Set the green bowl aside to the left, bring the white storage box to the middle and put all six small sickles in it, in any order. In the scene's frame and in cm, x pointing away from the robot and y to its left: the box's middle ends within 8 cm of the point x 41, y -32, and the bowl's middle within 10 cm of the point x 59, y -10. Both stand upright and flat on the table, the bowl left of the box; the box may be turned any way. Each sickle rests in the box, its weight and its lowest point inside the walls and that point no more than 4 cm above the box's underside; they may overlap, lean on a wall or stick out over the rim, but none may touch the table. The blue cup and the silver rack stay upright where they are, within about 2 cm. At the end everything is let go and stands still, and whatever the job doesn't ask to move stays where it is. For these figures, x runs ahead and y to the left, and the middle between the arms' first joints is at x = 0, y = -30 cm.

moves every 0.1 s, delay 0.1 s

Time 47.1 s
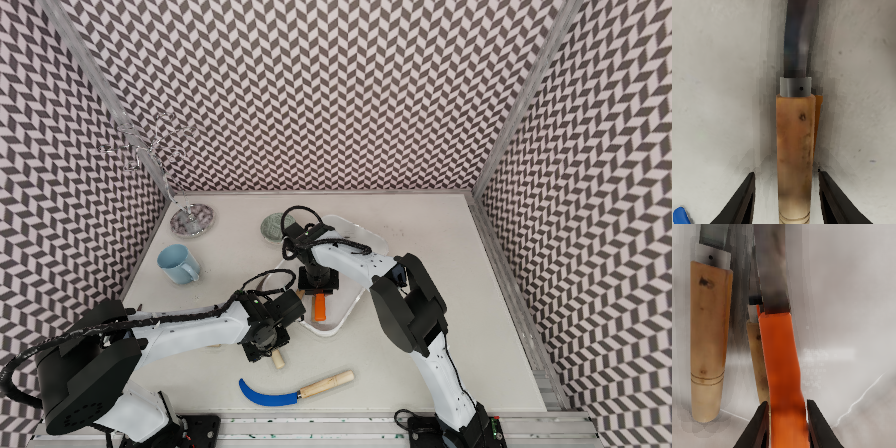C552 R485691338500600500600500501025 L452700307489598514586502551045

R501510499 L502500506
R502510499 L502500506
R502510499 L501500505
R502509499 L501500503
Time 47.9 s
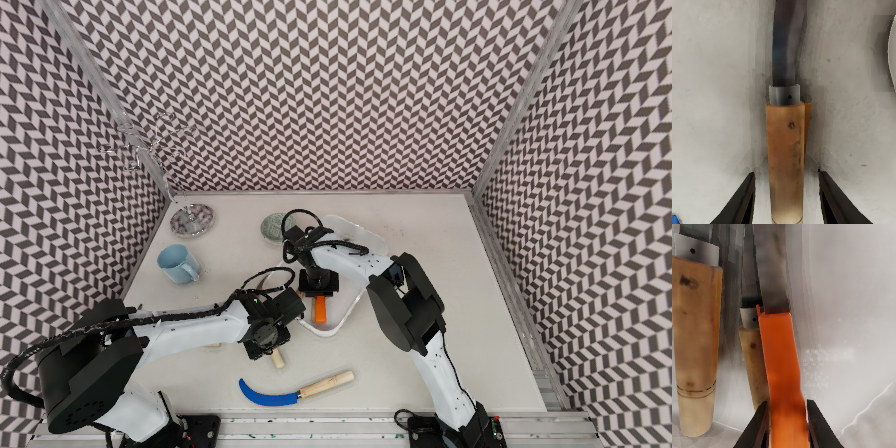C552 R486694338501600499600499501025 L452700309491598515586500550045

R500500500500500500514 L500500500499499500460
R501500500500500500511 L500500500499499500460
R501500500500500500509 L500500500500500500476
L501499500500500500479
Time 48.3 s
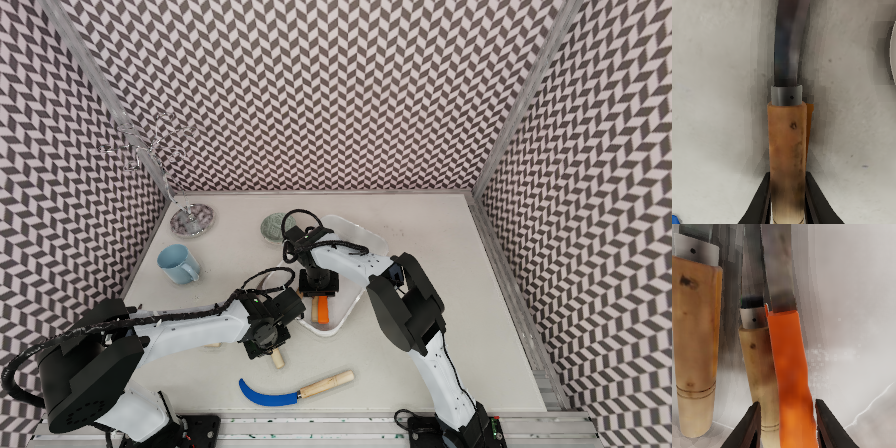C552 R486695338501600499600499501036 L452700309491598515586500551023

L500500500500500500478
L501499500500500500478
R500485501 L500500500
R500471500
R500457500501493501500
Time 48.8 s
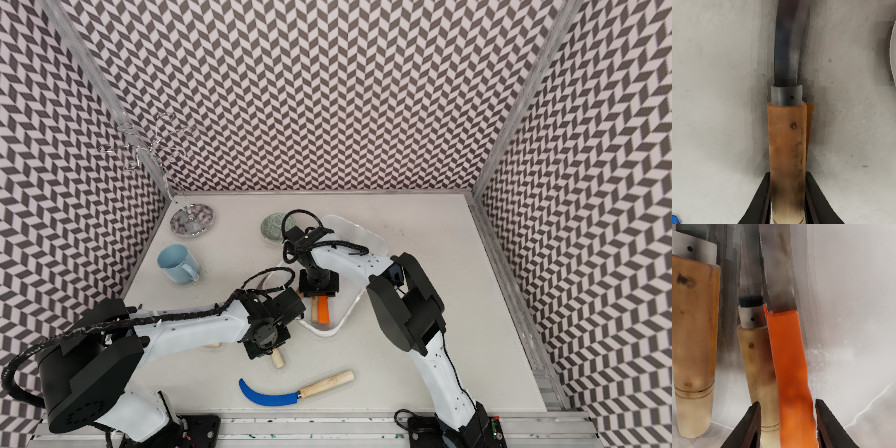C552 R486693337501600498600499501036 L452700309491598515586500551023

R500446500501488502500
R503450498501486502500
R507446494501483502500
R511443491501479502500
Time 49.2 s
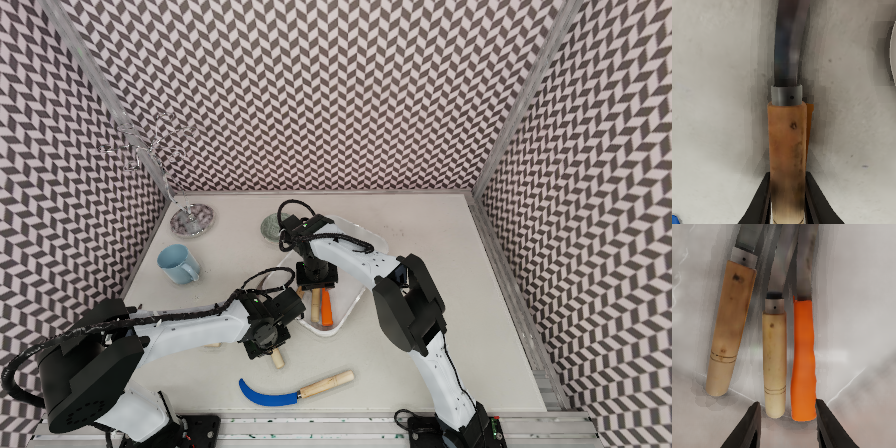C552 R485684338500600499599500511036 L452700309491598515586500551023

R510453492501483502500
R514452489502481503500
R520453486502479503500
R518461488502483502500
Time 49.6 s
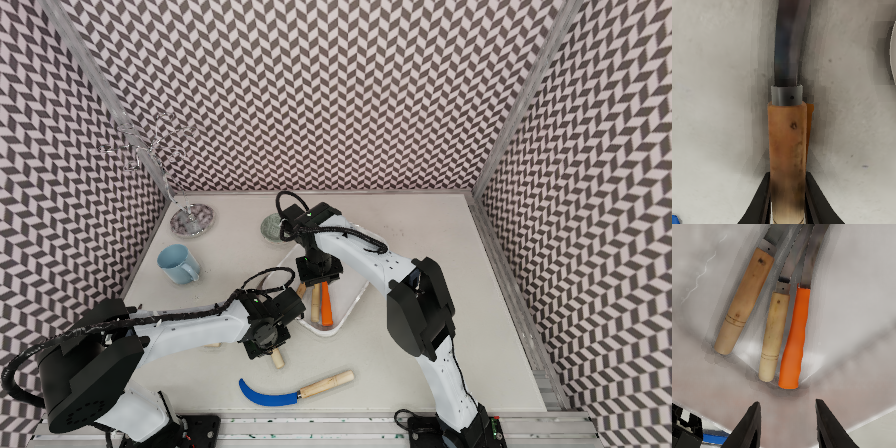C552 R487673336498600500596502529036 L452700309491598515586500551023

R524466483502482502500 L501490500
R529472479501479502500 L501481500
R525479481501483501500 L501481501
R525480482503482503500 L502470502
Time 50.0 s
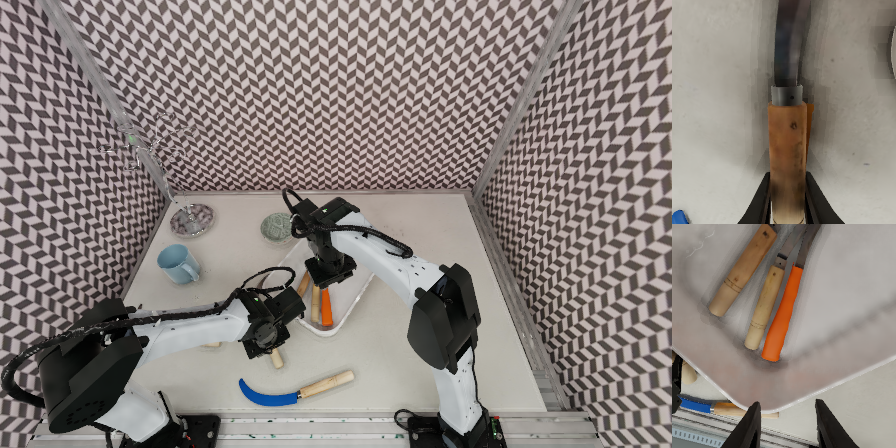C552 R496664331497600500588503548036 L452698309489598514586502551023

R528484479503479504500 L502459502
R524488482502483503500 L502461502502500497490
R523488483504481504500 L502456502502500497490
R523492480505479505500 L499456500
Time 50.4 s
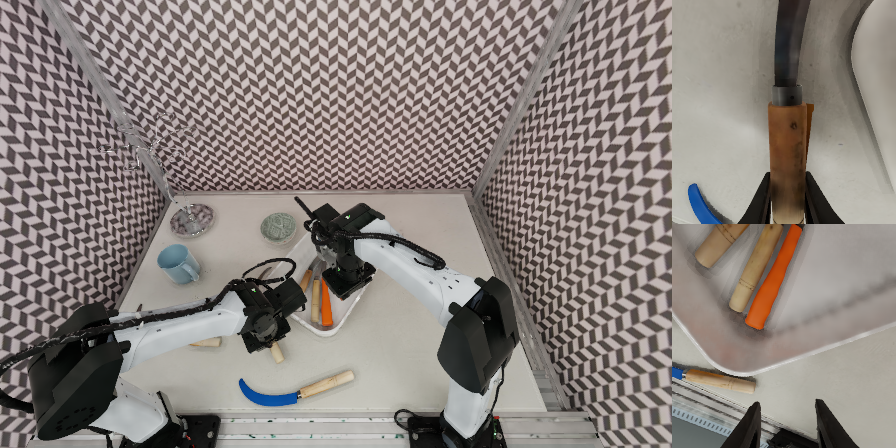C552 R504662325496600500578503562036 L453689310490598515586501551023

R518495482504482504500 L498463500
R516493478505481505500 L500459502501502499490
R512493475505479506500 L500456501500504499490
R510496477504483504500 L500462501501504499490
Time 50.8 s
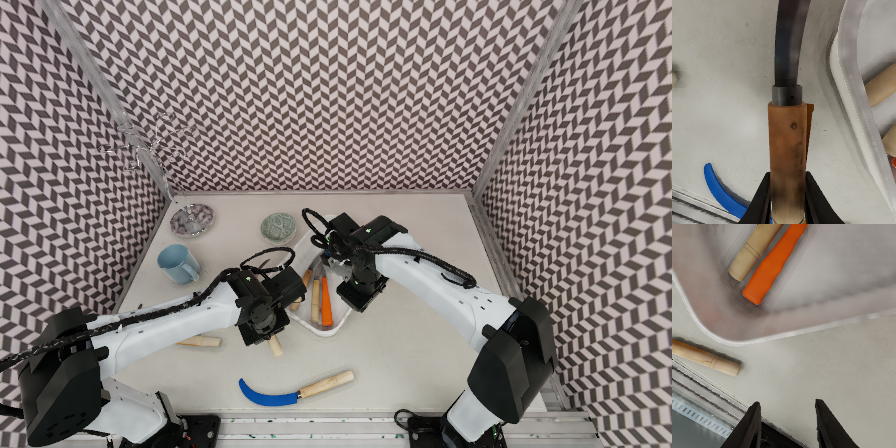C552 R511663316494600501565503576036 L454680311490598514587502550023

R501494473504481505500 L502459504502508498490
R493496468505479505500 L501457505501512498490
R492497471503482504500 L501463505501511498490
R486495471504482504500 L506462510502512497490
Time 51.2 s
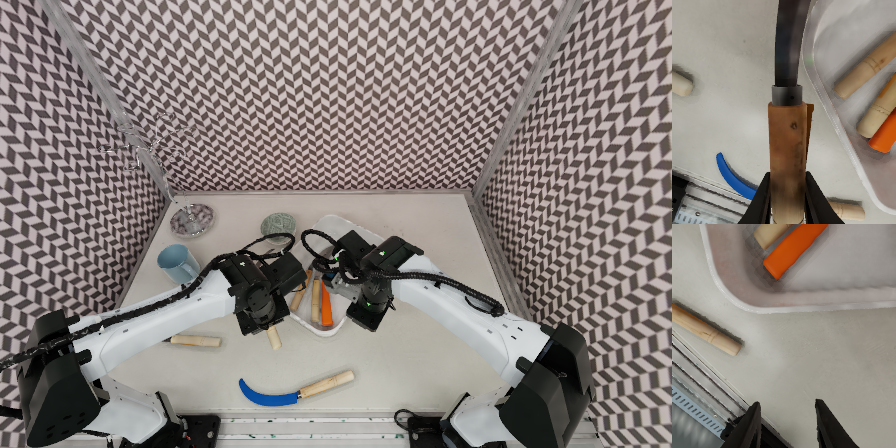C552 R512664306493600501549502587036 L456669314492598517590500543023

R480495472504481504500 L508465512501514498490
R483498475503484503500 L508471510501512498490
R480498475504484504500 L514479518501513499490
R476499476505483504500 L516486521500515500490
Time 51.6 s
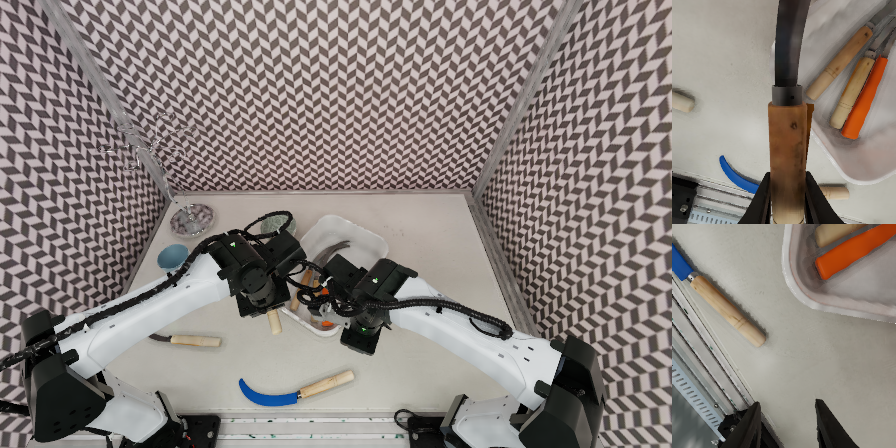C552 R507664298491600501533502594036 L459660319495598520594498533023

R479498481505486504500 L515489519500512499490
R477502480505484504500 L518494523502513498490
R477507480506483504500 L520498525502515497490
R481506484505486503500 L519498522502512497490
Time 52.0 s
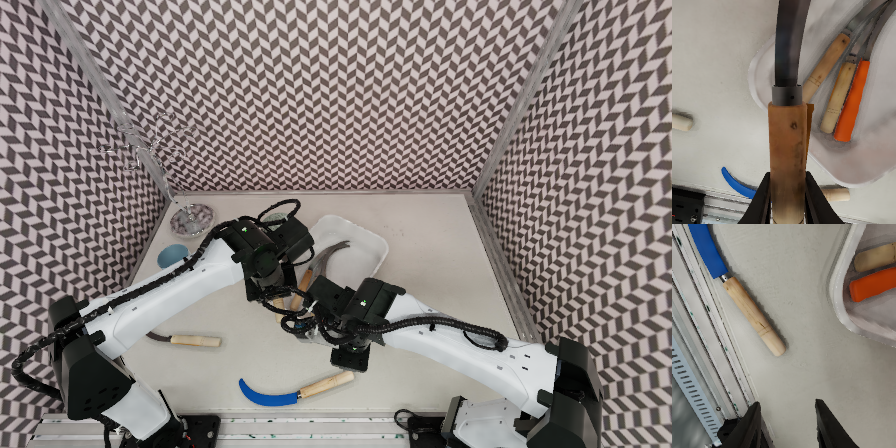C552 R500666290488599502515500599036 L463660326495598519598501522023

R480512485506484504500 L523502526503513496490
R479519487506483504500 L526503529504515495490
R484517490505486503500 L523499525505512494490
R484520492505484503500 L523502526505512494490
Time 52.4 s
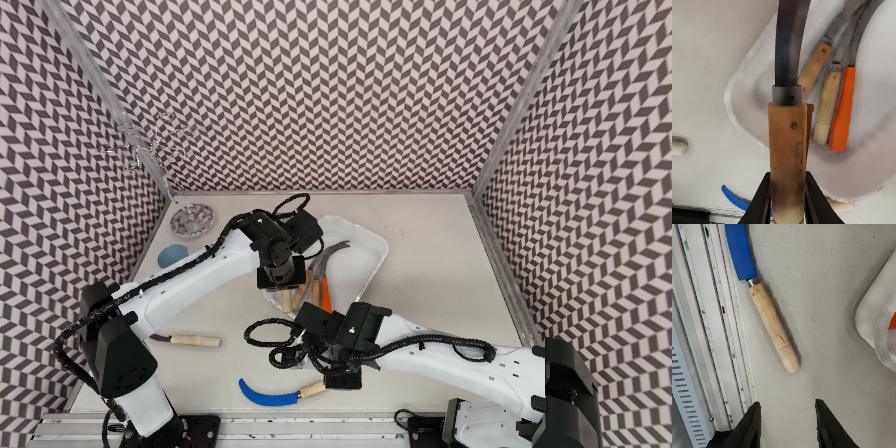C552 R496671285487599503500497600036 L467664332496598520599502512023

R485521498506485504500 L522502525505512494490
R487525497506484503500 L524503526505512494490
R488517498505488503500 L521500521505509494490
R488512501505490504500 L518500516504509494490
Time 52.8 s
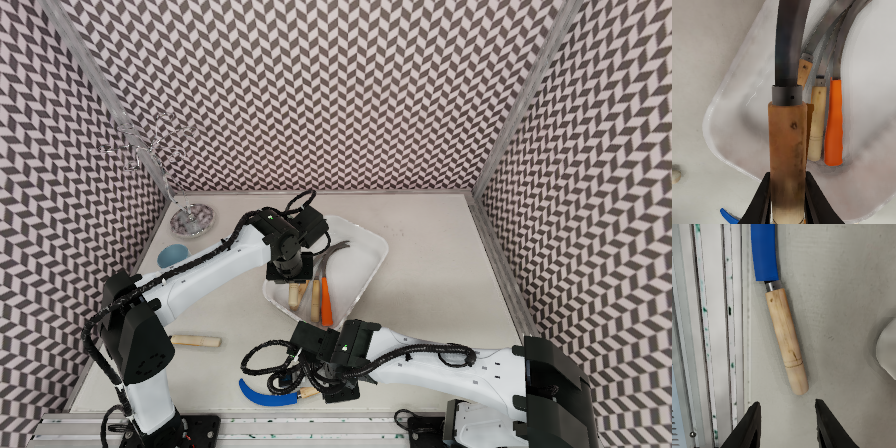C552 R494680282485599503483495598036 L471668339498598521600502501023

R489510502504491504500 L516498513504508494490
R492512501504492503500 L515499512504507494490
R494511501503492502500 L514501512504506494490
R494510501503493502500 L513501511504505494490
